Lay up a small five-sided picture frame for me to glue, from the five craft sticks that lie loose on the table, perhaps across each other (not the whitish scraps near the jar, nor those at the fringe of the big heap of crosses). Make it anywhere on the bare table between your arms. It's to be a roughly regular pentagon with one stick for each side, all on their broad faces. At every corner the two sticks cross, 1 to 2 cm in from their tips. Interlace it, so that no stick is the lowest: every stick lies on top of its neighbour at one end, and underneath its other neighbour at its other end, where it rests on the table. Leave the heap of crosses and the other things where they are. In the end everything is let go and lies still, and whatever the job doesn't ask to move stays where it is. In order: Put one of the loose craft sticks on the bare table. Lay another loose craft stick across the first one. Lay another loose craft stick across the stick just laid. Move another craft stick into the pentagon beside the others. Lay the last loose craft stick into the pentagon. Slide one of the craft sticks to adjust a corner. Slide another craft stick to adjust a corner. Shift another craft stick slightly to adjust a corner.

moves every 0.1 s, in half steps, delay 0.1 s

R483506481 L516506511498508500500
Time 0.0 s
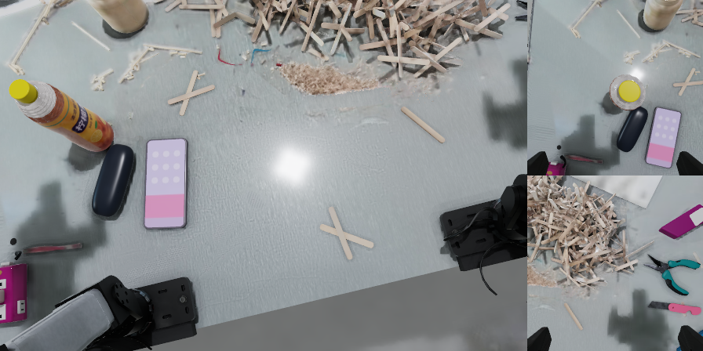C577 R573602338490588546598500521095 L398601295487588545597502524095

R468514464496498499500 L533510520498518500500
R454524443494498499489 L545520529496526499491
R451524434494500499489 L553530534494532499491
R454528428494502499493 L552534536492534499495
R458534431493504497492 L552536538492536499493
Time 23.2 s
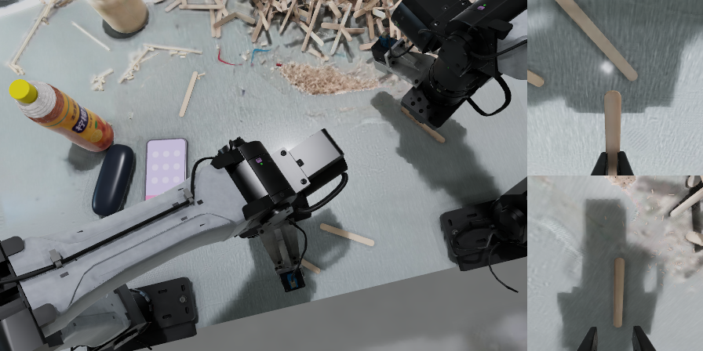C577 R546665309500600500570500572027 L485664269499600501404500471009

R511550498 L489548473492498499500
R504538503 L494538479492498499500
R499532506 L499536486493496497500
R497530504 L500534488493496497500
R500530502 L497538485492496499500
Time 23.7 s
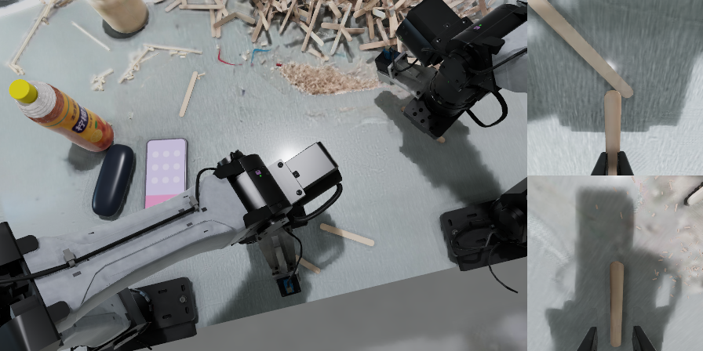C577 R548672309500600501570500572028 L484669267500600501404500472009

R500528500 L495538485492496500500
R500524500 L495536485491496502500
R500524500 L495536485491496504500
R502526498 L493536484491496504500
R503524496 L491534484491496504500
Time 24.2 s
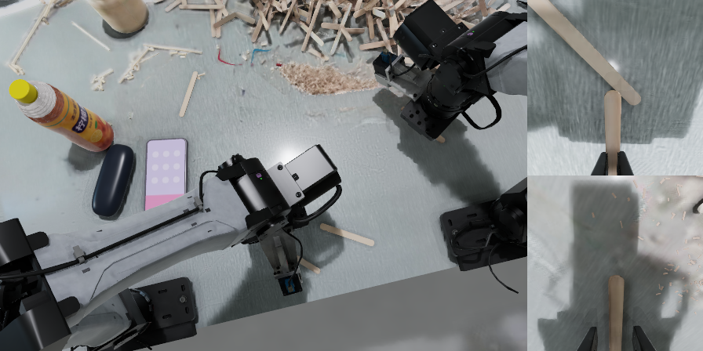C577 R548675309499600502570499572028 L485672267502600501404502472009

R503518496 L489530484491496504500
R503512496 L489526484491496504500
R503510496 L489526484491496504500
R503510494 L487526481491496504500
R503510494 L487526481491496504500
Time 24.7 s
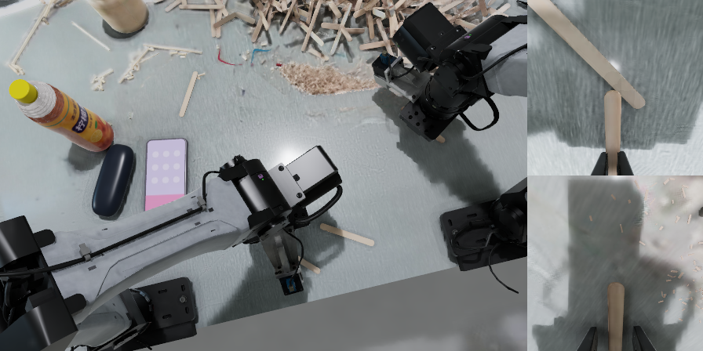C577 R548677309499600502570499572028 L485673267502600501404502472009

R503510494 L489520484491496504500
R503510494 L496510491494498501500
R503510494 L501502496
R503510494
R503510494
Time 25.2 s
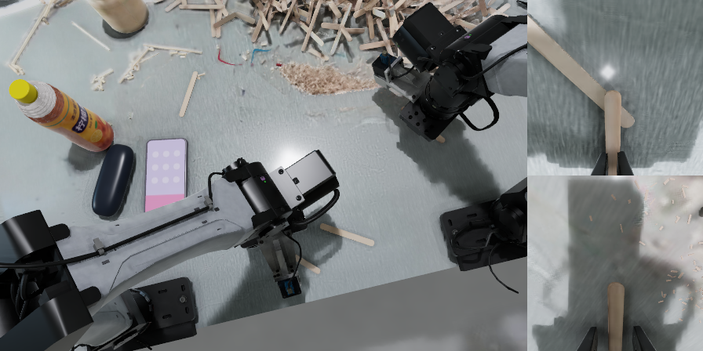C577 R548677309499600502570499572028 L484676265500600497404500471009

R503510494
R503510494 L498498498
R503510494 L499498496
R503510494 L499498496
R503510494 L501498496
R503510494
R503510494
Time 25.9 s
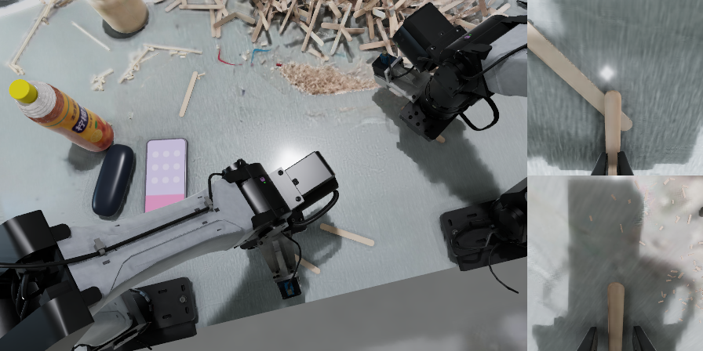C577 R548677309499600502570499572028 L484676264500600497404499471009

R503510494
R503510494
R503510494
R503510494
R503510494
R503510494
R503510494 L500498500500500500516
R503510494 L500500500500500500516
R503510494 L500476502500500500511
R503510494 L500454502
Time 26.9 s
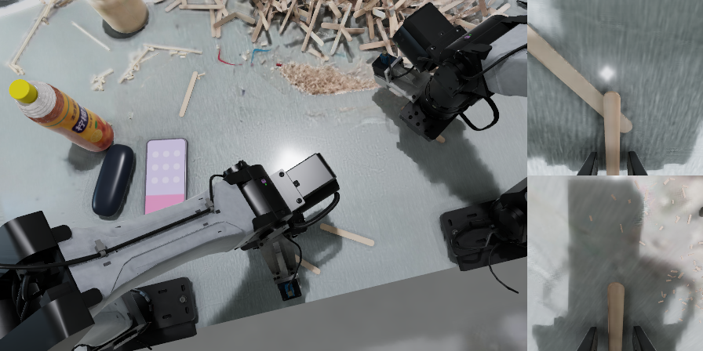C577 R548677309499600502570499572028 L484676264500600497404499471023

R503510494 L496444511500490500500
R503510494 L494442523502482498500
R503510494 L483450536502466500500
R503510494 L472454542500456502500
R503510494 L468456549500448502500
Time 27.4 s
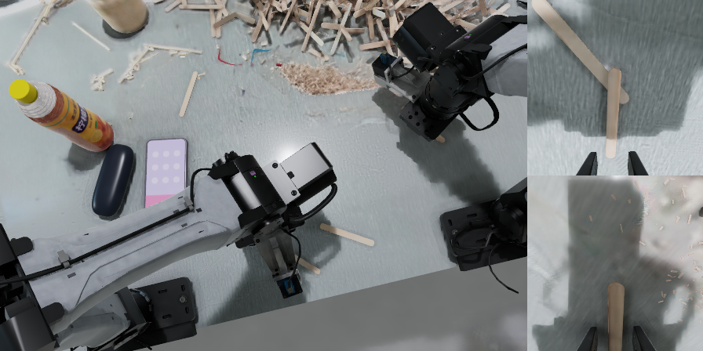C577 R548677309499600502570499572028 L482669266501600497407499463024

R503510494 L470456549502446500500
R503510494 L473462548502444500500
R503510494 L473468548502444500500
R503508494496502497489 L472472550502444500500
R503506494496502497489 L472474552502444500500
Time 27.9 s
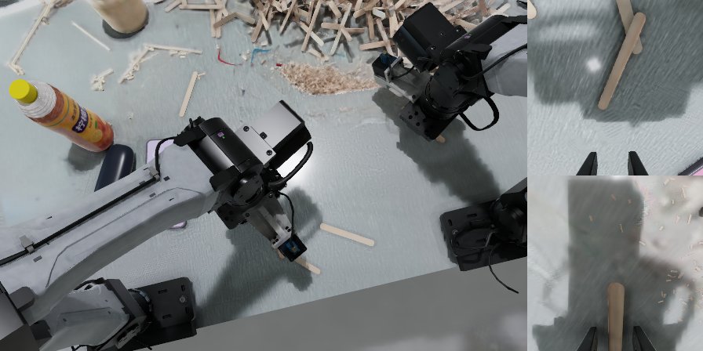C577 R547677309499600502570500572026 L477663274501600497425499434024

R503506494497502495483 L472478554502444500500
R505506495497502495489 L474480554502444500500
R505502495499502496495 L474486554502442502500
R505498495 L472490552502442502500
R505472495 L472496552499442504500
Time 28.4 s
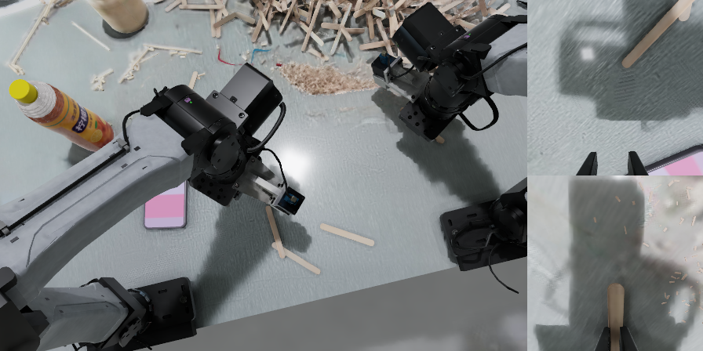C577 R547677309498600501570500572009 L472660282502600498449500414024

R507444495 L470498553499442504500
R492430490499494496500 L469500555499442504500
R474428485500484498500 L469498555501444504500
R457438468499470496500 L469500555501444504500
R450446454497462495500 L469500555501444504500
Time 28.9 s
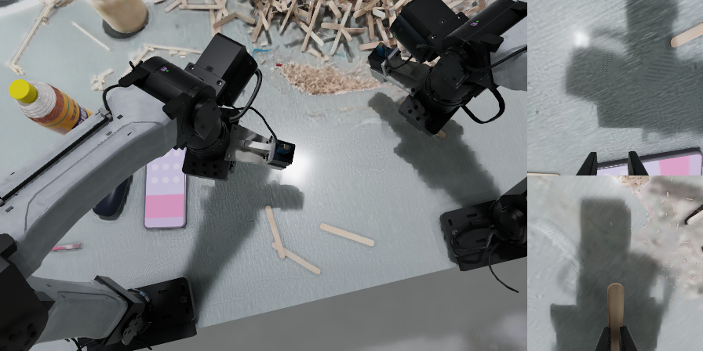C577 R544668309498600502566500576009 L466660291502600499485499401024

R466458465497472495500 L476500542501458504500
R463464469499470496500 L475500544501458504500
R456470465499466496500 L473500546501454504500
R439474458500454498500 L467500557501446504500
R432480459500452498500 L464502560501444504500
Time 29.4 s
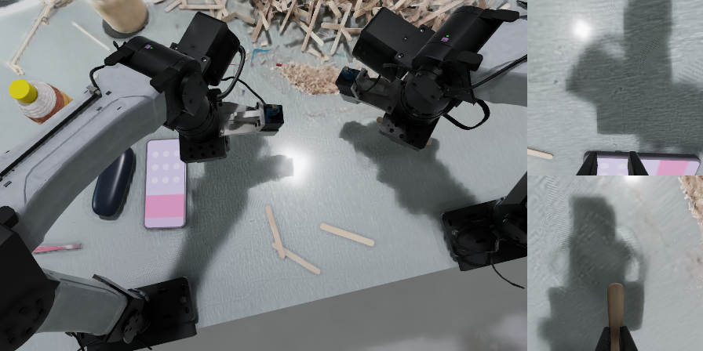C577 R534662301499600501546500589009 L462660298502600499513499401024

R434486459498452498500 L465502558501442504500
R434488461501452496500 L465502557501442506500
R432490461500450498500 L463504556501442506505
R432492461500450498500 L463504556499442506505
R432492461500450498500 L461506558499442506500
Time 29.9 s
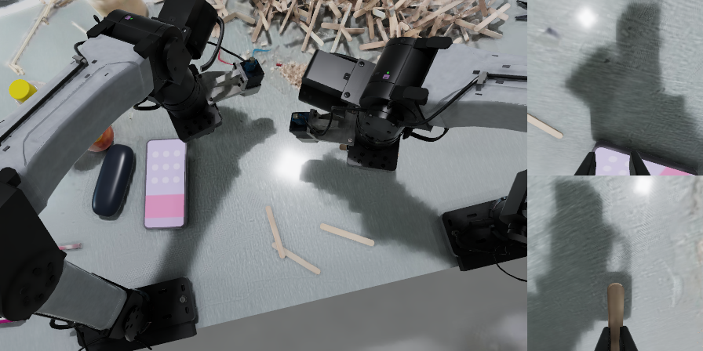C577 R520661293499600500515500599009 L457660307502600499546498411027

R430492460500448498500 L459506557501442506500
R430494460500448498500 L459508555501442506500
R432496459500448498500 L459510555501440506500
R432500459500448498500 L459510557499440506500
R436500460500448498500 L459512555499442506500
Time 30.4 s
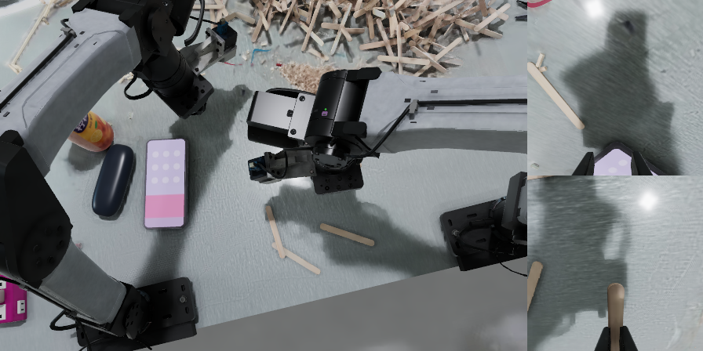C577 R506661285499600500482500598009 L451661315502600499574498432029

R455500469500462498500 L466510542499456506500
R464500475500466498500 L469510535499462506500
R470500478500470498500 L472510531499468506500
R466502477500470498500 L471510533501468506500
R468502476500474498500 L472512531501472506500
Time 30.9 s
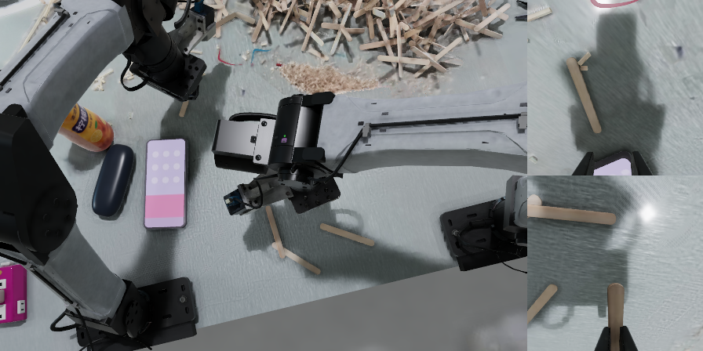C577 R497662281499600500461500592009 L448662321502600499587497451029

R479500482500480498500 L474510528501478506500
R483500485500484498500 L477510526501482506500
R484500487500486498500 L477510526501484506500
R483500485503484496500 L477510526499484506500
R483502485503484496500 L475510526499484506500
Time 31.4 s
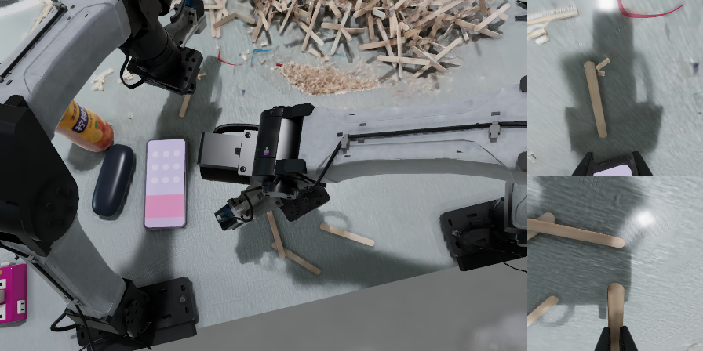C577 R492663278499600500450500587009 L446662324502600499593497463029

R483502485501484496500 L475510526499484506500
R488502488501488496500 L476510520501486506500
R492500490500492498500 L480510519501490506500
R498498491500494498500 L483508517501492506500
R498496491 L483508515501494506500
